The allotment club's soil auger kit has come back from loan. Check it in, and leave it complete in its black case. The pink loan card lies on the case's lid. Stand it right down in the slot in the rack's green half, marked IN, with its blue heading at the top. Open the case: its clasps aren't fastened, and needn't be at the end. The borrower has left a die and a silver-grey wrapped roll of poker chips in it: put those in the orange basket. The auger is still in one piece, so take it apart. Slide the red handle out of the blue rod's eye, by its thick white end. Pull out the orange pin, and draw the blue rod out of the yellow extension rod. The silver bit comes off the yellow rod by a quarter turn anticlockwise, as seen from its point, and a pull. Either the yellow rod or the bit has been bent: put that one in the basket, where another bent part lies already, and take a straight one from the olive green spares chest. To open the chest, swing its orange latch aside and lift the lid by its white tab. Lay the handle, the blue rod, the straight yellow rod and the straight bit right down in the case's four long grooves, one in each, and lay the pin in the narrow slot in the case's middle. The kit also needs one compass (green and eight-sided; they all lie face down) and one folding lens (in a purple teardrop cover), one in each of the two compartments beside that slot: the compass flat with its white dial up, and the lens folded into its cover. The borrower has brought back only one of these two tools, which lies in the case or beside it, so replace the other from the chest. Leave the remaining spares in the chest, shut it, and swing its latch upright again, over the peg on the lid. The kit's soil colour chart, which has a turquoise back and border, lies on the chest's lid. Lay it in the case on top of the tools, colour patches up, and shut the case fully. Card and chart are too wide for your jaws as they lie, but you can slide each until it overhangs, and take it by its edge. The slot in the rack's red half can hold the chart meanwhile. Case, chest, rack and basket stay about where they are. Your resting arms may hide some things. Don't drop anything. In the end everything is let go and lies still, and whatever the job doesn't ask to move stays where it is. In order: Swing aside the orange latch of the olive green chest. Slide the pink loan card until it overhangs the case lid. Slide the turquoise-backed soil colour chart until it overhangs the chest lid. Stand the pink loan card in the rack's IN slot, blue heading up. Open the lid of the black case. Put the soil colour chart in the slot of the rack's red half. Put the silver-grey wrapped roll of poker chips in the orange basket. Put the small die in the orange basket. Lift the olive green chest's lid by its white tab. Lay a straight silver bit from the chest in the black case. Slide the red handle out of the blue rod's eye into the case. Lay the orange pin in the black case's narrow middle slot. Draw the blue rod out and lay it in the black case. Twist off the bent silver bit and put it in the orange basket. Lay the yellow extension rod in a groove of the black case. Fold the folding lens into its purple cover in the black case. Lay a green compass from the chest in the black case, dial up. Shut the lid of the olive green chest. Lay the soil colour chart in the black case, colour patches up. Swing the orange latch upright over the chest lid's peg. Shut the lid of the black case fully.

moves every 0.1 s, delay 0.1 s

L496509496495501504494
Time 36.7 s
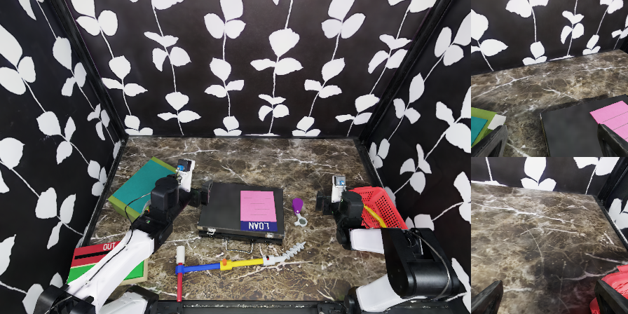C550 R590700377510543590599487495091 L468666369536534587593494464092

L493518491489503508494
R492500501497500501494 L486524486484504512488
R483499502493500501494 L480523483481505515491
R470500503487501502486 L475518483481505516484
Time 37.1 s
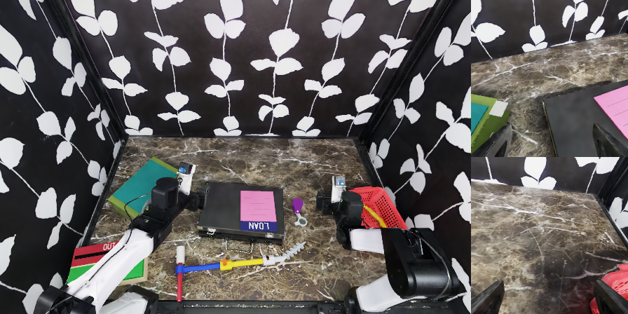C550 R589701377510546588599487496088 L466672367533547582593497464080

R463496505483503502489 L474516482480505517489
R461496503480505503482 L475515482481505516483
R464501499478506503488 L477516483482505515489
R473506495479507502493 L481517485484505512494
